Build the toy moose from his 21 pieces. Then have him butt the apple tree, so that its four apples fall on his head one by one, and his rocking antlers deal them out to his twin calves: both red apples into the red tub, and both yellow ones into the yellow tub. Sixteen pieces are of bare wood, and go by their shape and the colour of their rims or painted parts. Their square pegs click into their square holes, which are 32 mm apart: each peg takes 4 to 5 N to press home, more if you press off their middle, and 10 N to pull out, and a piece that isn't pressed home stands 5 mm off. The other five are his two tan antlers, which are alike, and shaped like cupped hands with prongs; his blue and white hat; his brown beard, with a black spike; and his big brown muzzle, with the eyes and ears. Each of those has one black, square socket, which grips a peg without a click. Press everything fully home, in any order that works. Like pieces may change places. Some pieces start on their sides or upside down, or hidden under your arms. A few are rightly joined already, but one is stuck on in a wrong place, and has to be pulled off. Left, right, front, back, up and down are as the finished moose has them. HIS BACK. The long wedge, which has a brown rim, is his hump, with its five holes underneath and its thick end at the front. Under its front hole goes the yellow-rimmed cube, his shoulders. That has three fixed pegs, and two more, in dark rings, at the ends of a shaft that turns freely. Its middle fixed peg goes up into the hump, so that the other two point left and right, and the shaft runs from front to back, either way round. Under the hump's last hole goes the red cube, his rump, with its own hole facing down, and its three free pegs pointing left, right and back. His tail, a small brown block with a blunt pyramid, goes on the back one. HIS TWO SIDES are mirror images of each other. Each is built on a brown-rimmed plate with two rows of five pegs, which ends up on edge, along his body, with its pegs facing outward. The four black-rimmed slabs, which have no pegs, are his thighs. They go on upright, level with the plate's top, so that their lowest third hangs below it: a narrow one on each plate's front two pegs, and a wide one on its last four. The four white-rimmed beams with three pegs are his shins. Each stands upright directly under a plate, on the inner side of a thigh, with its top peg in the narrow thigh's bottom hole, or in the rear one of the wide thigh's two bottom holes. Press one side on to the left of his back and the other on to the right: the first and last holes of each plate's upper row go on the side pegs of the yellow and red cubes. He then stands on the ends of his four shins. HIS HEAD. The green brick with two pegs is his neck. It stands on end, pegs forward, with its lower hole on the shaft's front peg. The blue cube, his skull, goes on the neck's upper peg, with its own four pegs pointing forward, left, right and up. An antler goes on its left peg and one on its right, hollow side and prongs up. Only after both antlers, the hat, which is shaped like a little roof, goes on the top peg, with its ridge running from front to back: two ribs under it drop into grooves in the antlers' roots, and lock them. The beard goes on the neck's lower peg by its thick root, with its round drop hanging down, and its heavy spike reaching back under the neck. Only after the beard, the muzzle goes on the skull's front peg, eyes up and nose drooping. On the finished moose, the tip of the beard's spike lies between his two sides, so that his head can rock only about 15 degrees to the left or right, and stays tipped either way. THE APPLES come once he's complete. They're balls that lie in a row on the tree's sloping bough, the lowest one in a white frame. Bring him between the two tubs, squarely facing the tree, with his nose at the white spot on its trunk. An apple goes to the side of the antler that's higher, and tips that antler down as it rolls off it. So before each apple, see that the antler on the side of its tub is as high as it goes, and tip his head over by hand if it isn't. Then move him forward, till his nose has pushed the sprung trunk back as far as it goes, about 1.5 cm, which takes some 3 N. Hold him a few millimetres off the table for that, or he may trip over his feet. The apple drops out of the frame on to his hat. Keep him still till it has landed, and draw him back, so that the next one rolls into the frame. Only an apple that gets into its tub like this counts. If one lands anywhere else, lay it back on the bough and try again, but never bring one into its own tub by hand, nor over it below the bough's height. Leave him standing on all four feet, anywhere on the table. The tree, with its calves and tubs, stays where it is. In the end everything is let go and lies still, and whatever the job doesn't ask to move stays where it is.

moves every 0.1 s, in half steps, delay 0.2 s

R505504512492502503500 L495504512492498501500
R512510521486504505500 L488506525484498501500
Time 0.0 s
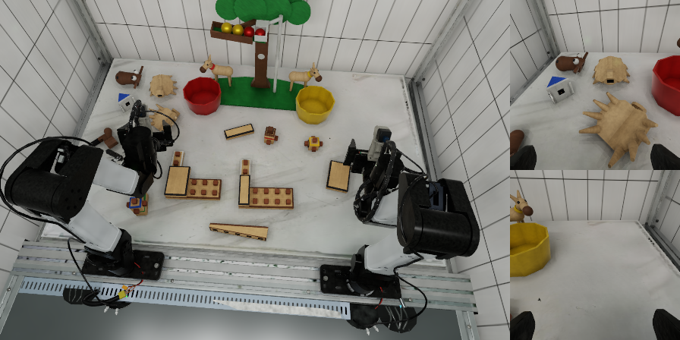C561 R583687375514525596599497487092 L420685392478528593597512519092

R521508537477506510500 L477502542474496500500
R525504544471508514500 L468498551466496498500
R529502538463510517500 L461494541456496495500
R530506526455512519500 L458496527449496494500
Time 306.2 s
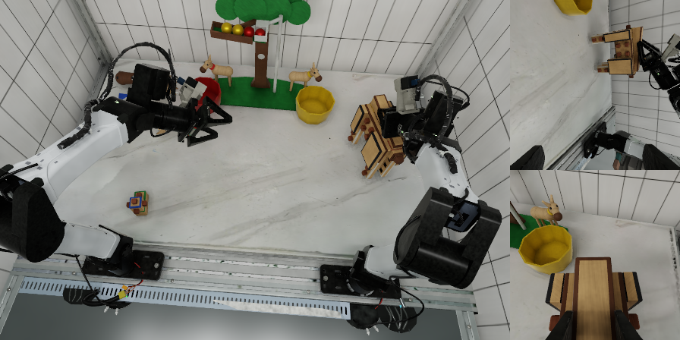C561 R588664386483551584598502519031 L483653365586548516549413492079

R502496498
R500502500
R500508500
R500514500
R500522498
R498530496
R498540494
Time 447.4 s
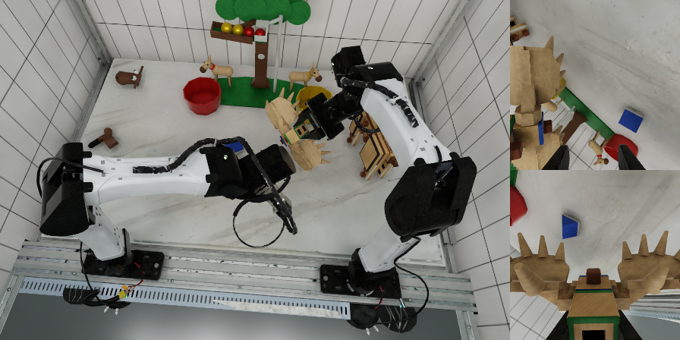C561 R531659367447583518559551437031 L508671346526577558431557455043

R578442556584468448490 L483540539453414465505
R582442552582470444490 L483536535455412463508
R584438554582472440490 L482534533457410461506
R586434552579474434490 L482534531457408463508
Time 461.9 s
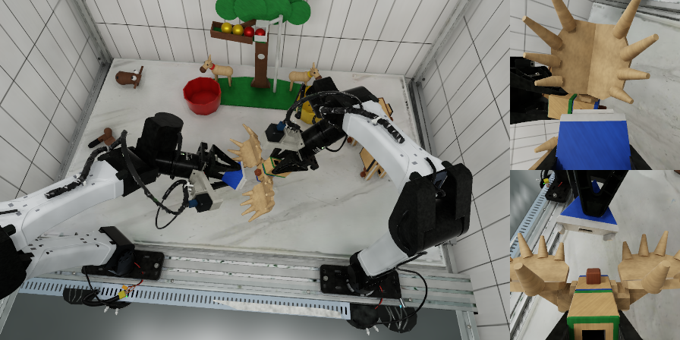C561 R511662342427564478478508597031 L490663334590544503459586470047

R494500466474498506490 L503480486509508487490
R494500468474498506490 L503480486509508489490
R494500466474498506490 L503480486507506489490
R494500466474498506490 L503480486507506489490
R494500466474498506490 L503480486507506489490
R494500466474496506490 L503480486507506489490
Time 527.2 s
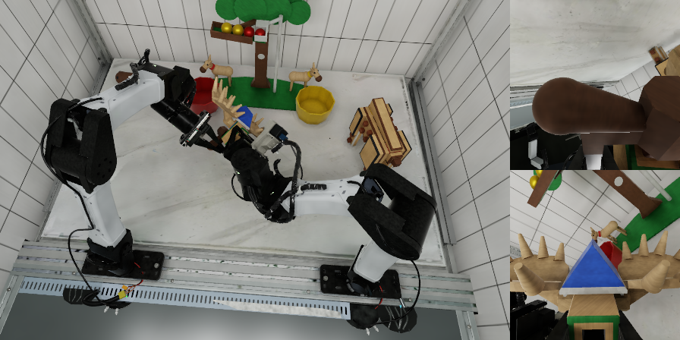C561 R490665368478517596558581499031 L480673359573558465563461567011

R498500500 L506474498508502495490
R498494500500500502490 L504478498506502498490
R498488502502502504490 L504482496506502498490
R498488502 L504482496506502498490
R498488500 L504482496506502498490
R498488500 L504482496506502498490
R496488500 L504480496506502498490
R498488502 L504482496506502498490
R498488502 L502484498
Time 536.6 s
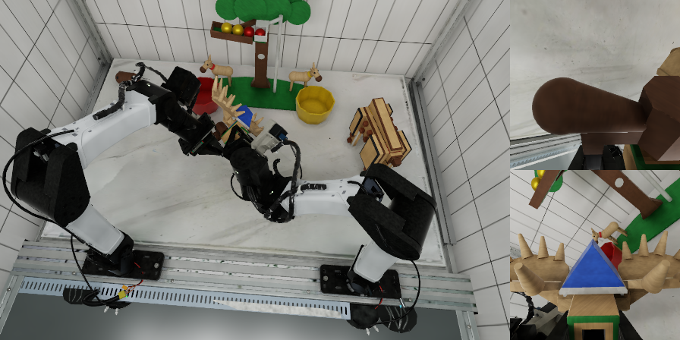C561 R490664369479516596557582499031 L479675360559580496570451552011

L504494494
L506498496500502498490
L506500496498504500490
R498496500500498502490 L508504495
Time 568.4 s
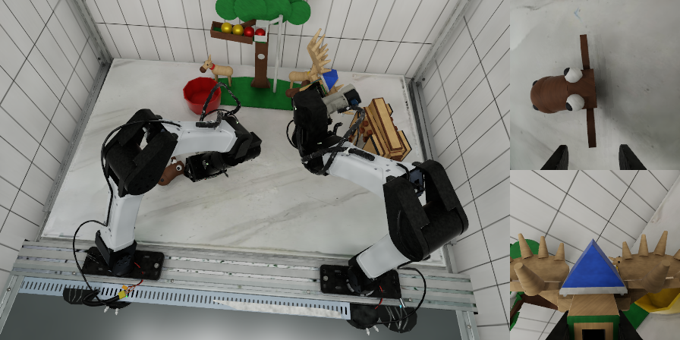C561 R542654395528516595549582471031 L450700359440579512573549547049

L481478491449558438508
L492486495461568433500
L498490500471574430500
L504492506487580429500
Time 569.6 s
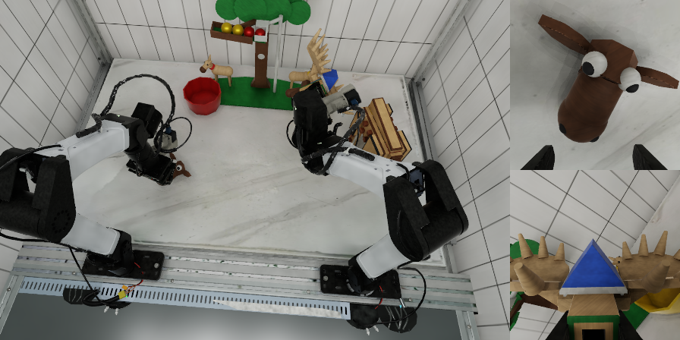C561 R542654395528516595549582471031 L433701353512599507587493451063

L525466546552556474500
L527466542541540479500
L527468536531528484500
L524468532525518484500
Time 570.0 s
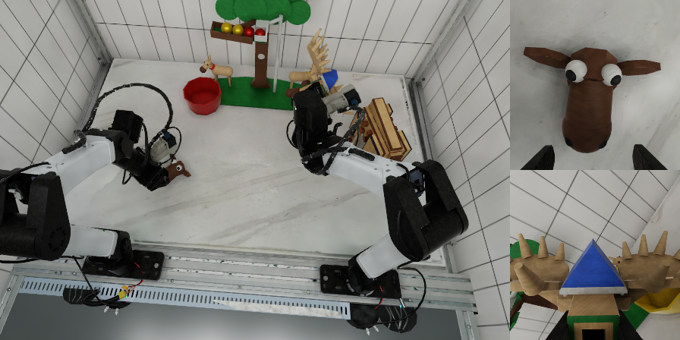C561 R542654395528516595549582471031 L433701355524595519570496429063

L522470528521512486500
L520470527519508487500
L520472525519508487500
L520472525517508487500
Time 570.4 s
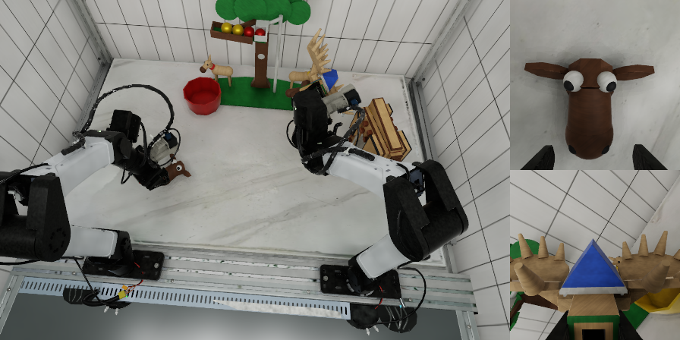C561 R542654395528516595549582471031 L434701355525595520568497426063

L520472525517506487500
L520472525517506487500
L520472525517506487500
L520472525517506487500
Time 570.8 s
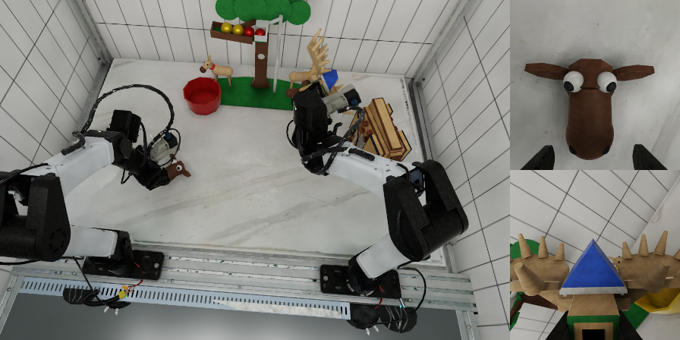C561 R542654395528516595549582471031 L434701355525595520567498426063

L520472525517506487500
L520472525517506487500
L518474521515506487500
L511480515511504491500
L507488510506502494500
L504492506
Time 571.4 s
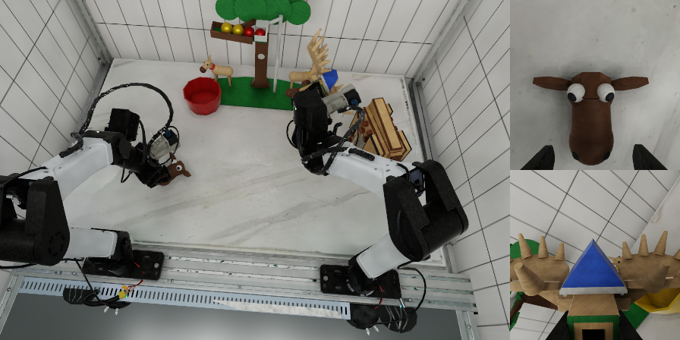C561 R542654395528516595549582471031 L436698358530592525566499425063

L502494506
L500494506
L500494506
L500494506
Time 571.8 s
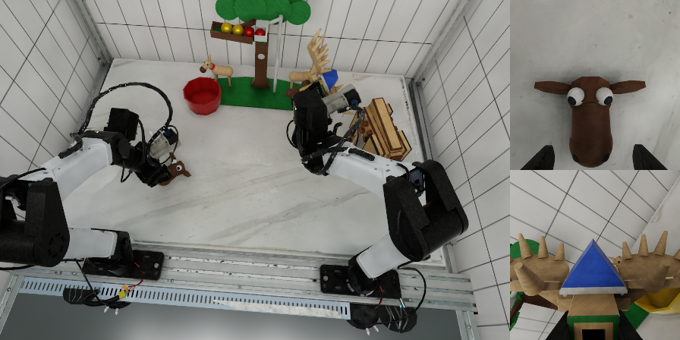C561 R542654395528516595549582471031 L436698358531592525566498425063

L500494506
L500494506
L500494506
L502496506
L502496506
L502496506
L500496504
L500496504
L507514512
L513532517502498502500
L513534515
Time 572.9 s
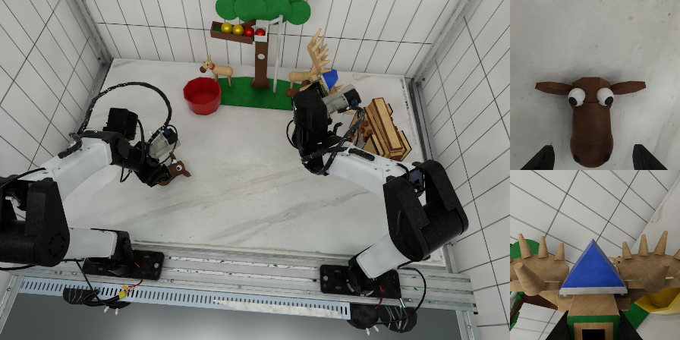C561 R542654395528516595549582471031 L436697358532591526565499424063

L513544509
L509542509496496504500
L507538508496494504500
L504536506496494504500
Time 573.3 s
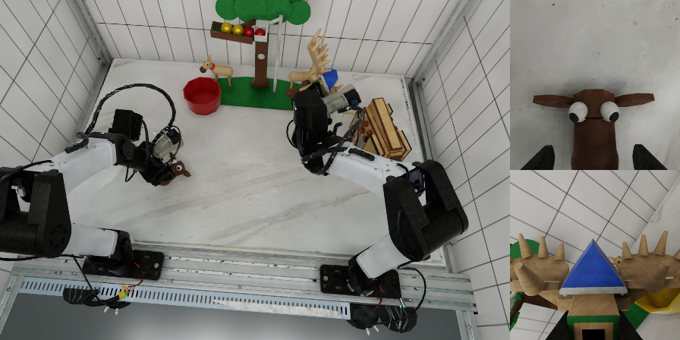C561 R542654395528516595549582471031 L438702361533591527565499424063

L502534506498494506500
L502534504498496506500
L502534502496496506500
L500532500496496504500
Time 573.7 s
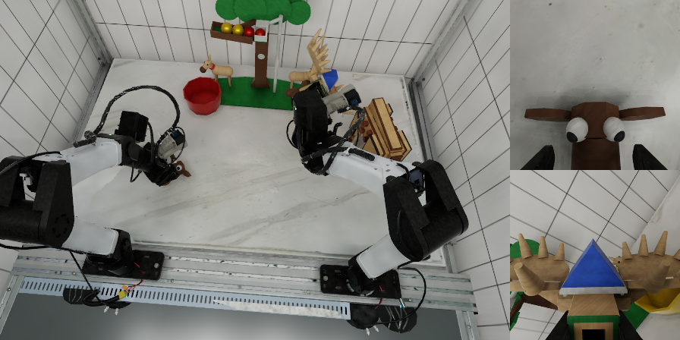C561 R542654395528516595549582471031 L440705362533591527565499424063

L500532502496496504500
L500528498496496504500
L498524496496496506500
L498518494496496506500
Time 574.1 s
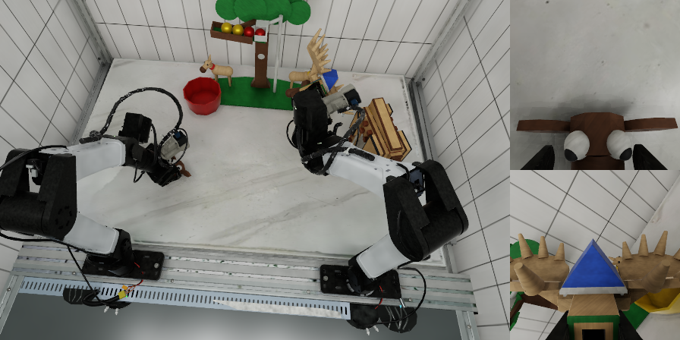C561 R542654395528516595549582471031 L441708364533591527565499424063

L495518492496496506500
L495518490494496506500
L495516490496496504500
L495512490496498502500
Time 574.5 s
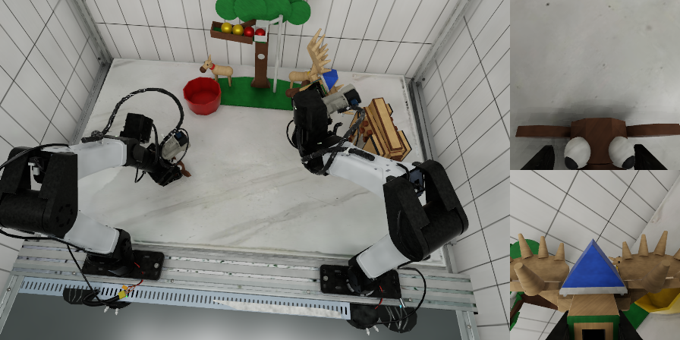C561 R542654395528516595549582471031 L441708364533590528565500424063

L495512490
L495510490
L499510490
L499510490
L497510490
L497510490
L499510490
L499510490
L499510490
L497510490
L499510490
L497510490
L497510492
L497510492
L497510492
L497510492
L497510492
L497510492
L497510492
L498508494
L498508494
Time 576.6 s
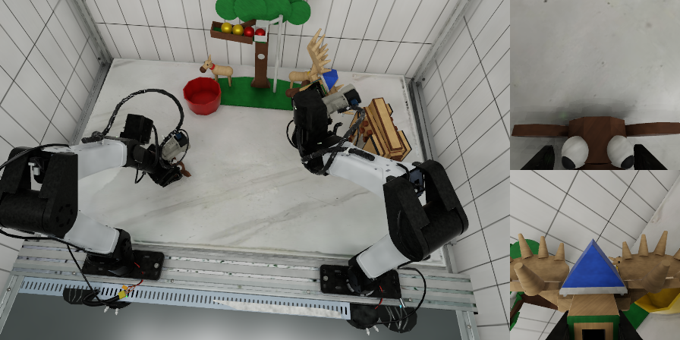C561 R542654395528516595549582471031 L441708363533591527565499424064

L498508494
L498508494
L498506496
L498506496
L496506496
L496506496
L498506496
L498506496
L498506496
L496506496
L496506496
L498506496
L498506496
L498506496
L498506496
L498506496
L498506496
L496506496
L496506496
L496506496
L498506496
L498506496
L498506496
L496506498
L496506498
L496506498
L498506498
L498504498
L498504498
L496504498
L496506498
L496504498
L498504498
L498506498
L498506498
L496504498498498502460
L496504498498498502460
L496506498498498502460
L498506498498498502461
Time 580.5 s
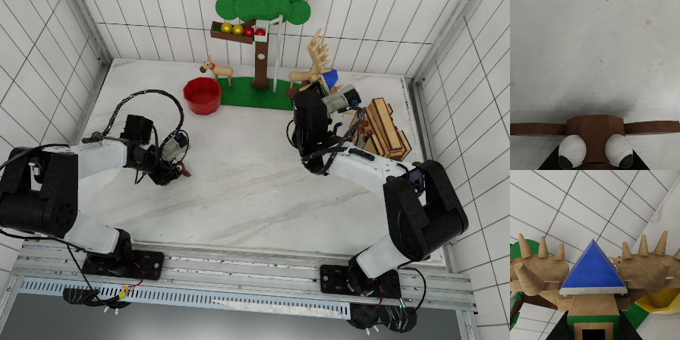C561 R542654395528516595549582471031 L441709363533591527565499424041

L498504498498498502461
L498504498498498502461
L496504498
L496504498
L496504498
L498506498
L498504498
L498504498
L498504498
L498504498
L498504498
L498504498
L498504498
L498504498
L498504498
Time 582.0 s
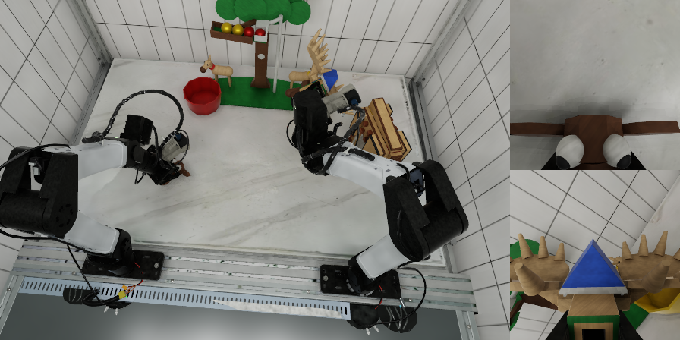C561 R542654395528516595549582471031 L440709363532591527566499425040

R476500504502486496490 L498478498
R454500507503472492490 L498450498
R416496506507450485490 L501422486498510496490
R384498500509432479490 L507398479499522490490
R359496486514418473490 L515386457504544476490
R346490477520410468490 L523388432503560462490
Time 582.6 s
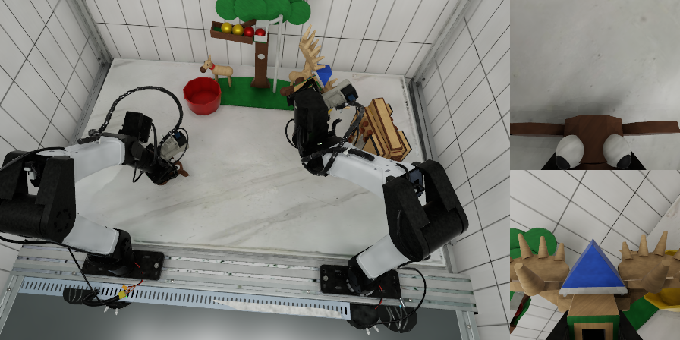C561 R534652396513512598557581483031 L440702361532592524564498423040

R345484459528408466490 L532380411508570449490
R348478447536408465490 L545368404516574439490
R352476429544410465490 L552348412531570432490
R359474414550410466490 L556336418541562427490
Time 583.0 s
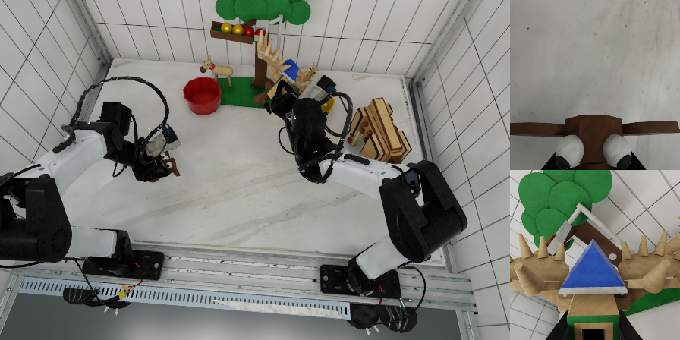C561 R515649393473504596568572516031 L440688353551585515543490410040

R370476399556414466490 L555332428547550428490
R380478389560416468490 L551332436551540430490
R393480376566418471490 L546346448547528436490
R404482367570420473490 L541360459544520443490
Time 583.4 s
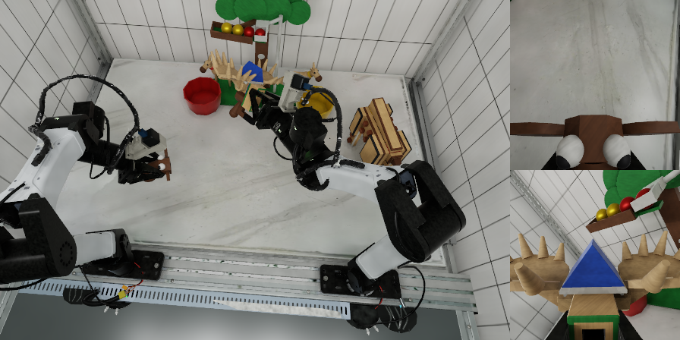C561 R497644381436491576562553558031 L445668343575565513518499402040

R419488358572424477490 L538386471535512453490
R431492351577426478490 L533404480527506462490
R447500355573434483490 L529426488520502470490
R462508366567440485490 L526440494512500477490
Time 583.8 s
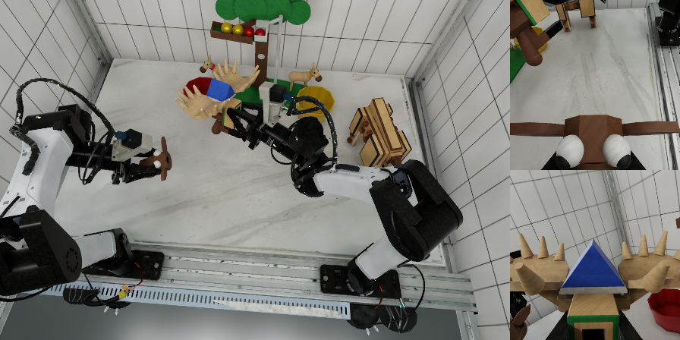C561 R484639361410478538535517592031 L449655339587547515510512401040

R476516393553452490490 L524448498509500481490
R484520415541462491490 L522454502505498484490
R490524445526476494490 L522456504505498484490
R492526467512486493490 L522458504505498484490
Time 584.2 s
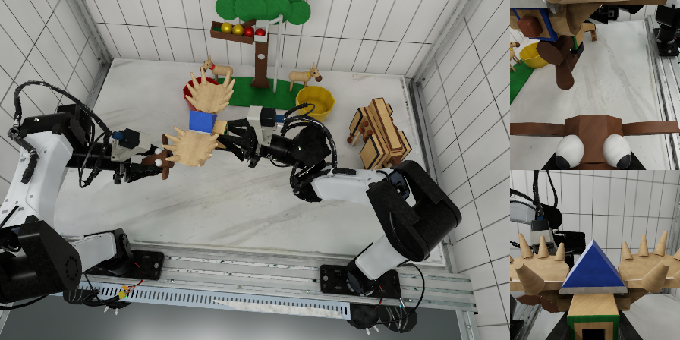C561 R481637348404475512514492599031 L451653339588544515511513401040

R493528482504492494490 L522458502503498484490
R493530490500494494490 L522460502503498484490
R493528492496496494490 L522462502501500484490
R494528494496496494490 L522464500501500484490
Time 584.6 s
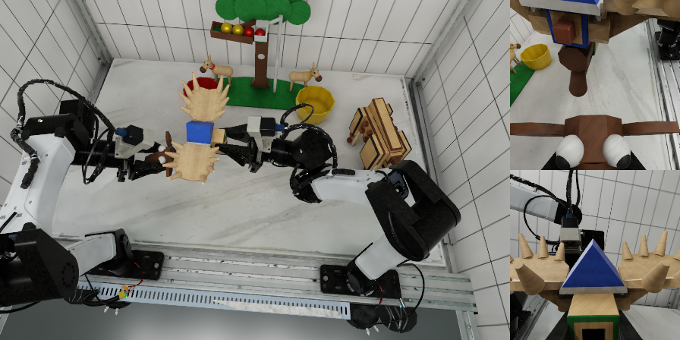C561 R480637344403475505509484598031 L453651340589544516512512401040

R494530496494498494490 L518466499501500484490
R494530496494498494490 L514466497503500486490
R494528496494498494490 L512468493505500486490
R494530496494498494490 L511470491505502486490
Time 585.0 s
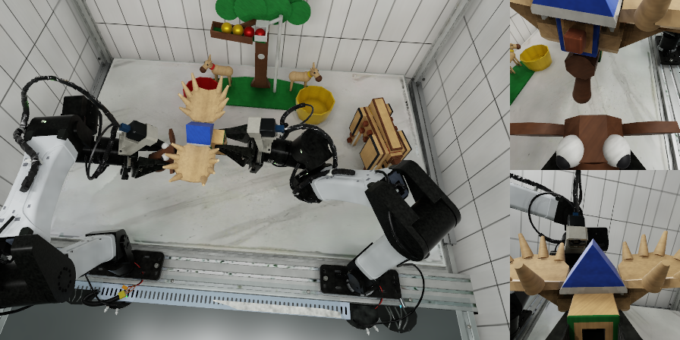C561 R480637344403475504509484598031 L454651341589543516513509401040

R494530496494498494490 L511470489507502485490
R494530496494498494490 L511472489505504486490
R494528496494498494490 L511472489505504488490
R494530496494498494490 L511472489505504488490
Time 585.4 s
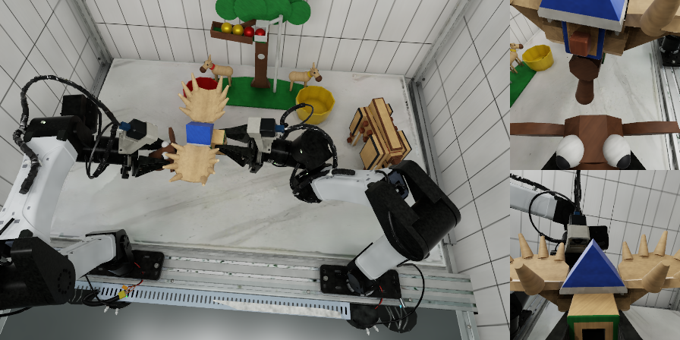C561 R480637344403475504509484598031 L454650341589543517514510401040

R496526496494498496490 L509472489505504488490
R496524498496498496490 L509472489505504488490
R496522498496498496490 L509472489505504488490
R496520498496498496490 L509472489505504488490
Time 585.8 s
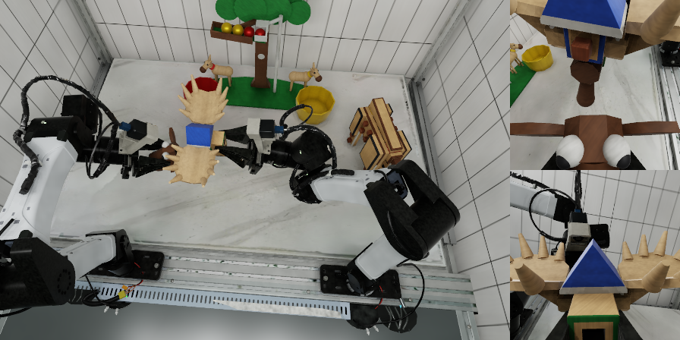C561 R480638344403475504508484598031 L455650341589543516514509401040

R496520498496498496490 L509472489505504488490
R496520498496498496490 L509472489505504488490
R496520498496500496490 L507474491505504488490
R496520498496500496490 L506478494505502490490
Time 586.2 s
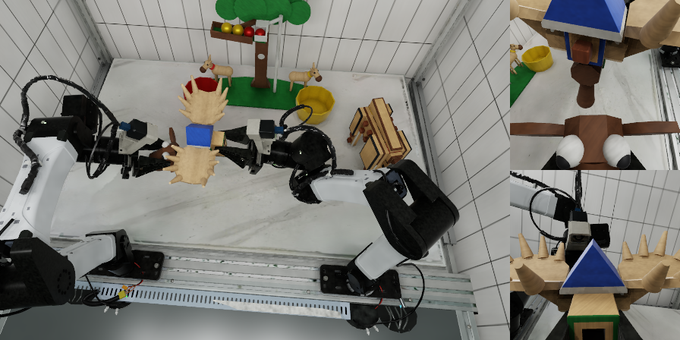C561 R480638344403475504508484598031 L455649341590541516513509401040

R496520498496500496490 L504482496506502494490
R496518500494500496490 L504486498506500496490
R496518500494500496490 L502490498
R498516500496500496490 L500492500
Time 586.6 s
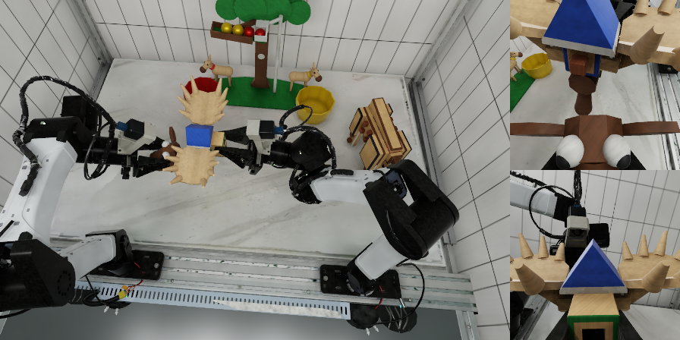C561 R480638343403475504508484598031 L456648340591538516513510401040

R498516502 L500494502
R498516502 L500496502
R498516502 L500496502
R498516502 L500496502
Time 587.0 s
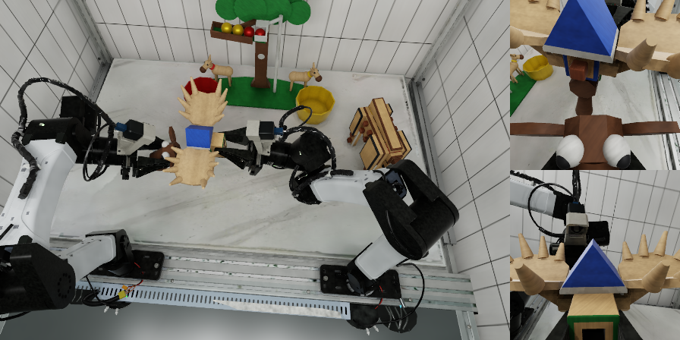C561 R480639343403476504508484598031 L456647340591538516513511401040

R498516502 L500496502
R498514502 L500496502
R498510502 L500496502
R498504502 L500496502
L500496502
hold
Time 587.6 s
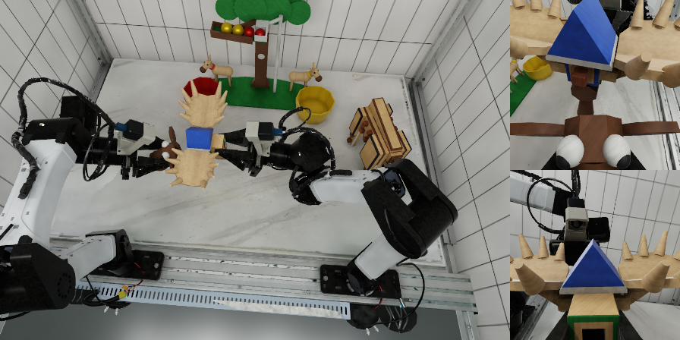C561 R480640343403476504508485599031 L456647340591538516513511401040

hold
hold
hold
hold
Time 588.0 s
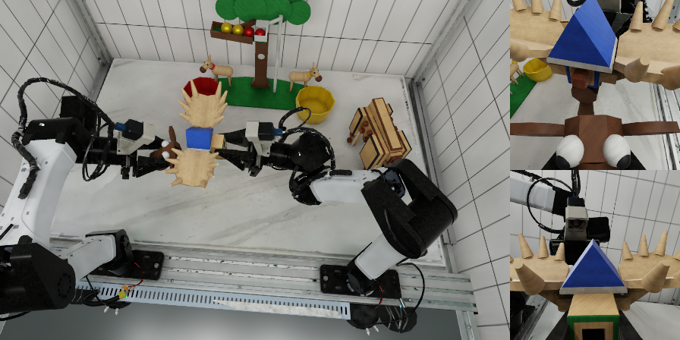C561 R480640343403476504508485599031 L456647340592537516513511401040

L510498503500492496490
L517498509500486494490
L517498509500486494490
L513496519498492496490
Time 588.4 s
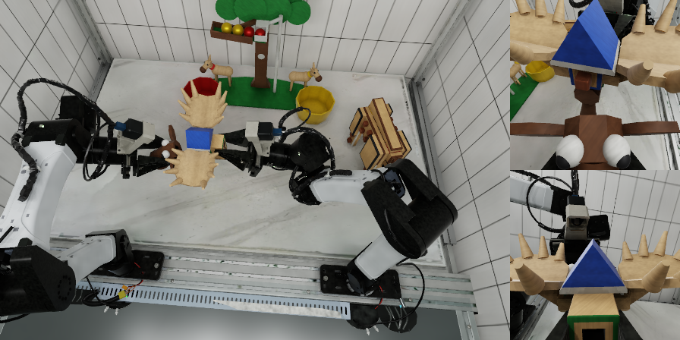C561 R480640343403477504508486599031 L457647339592535518515512402040

L510500527496498500490
L510504527496504502490
L508506522
L507498520504504504490
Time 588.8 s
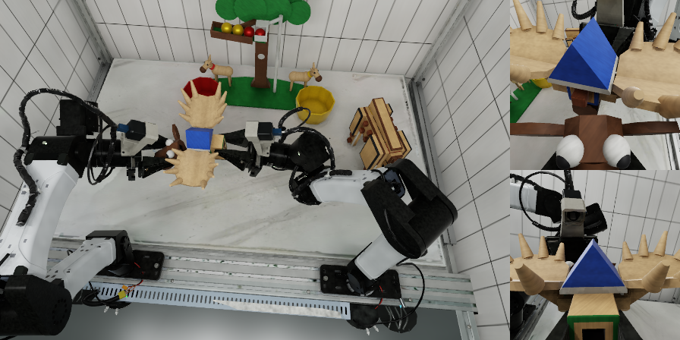C561 R480641343403477504508486599031 L459646340593533518516510402040

L509492515508506503490
L507490514508504503490
L505494514506502504490
L501496510506500504490
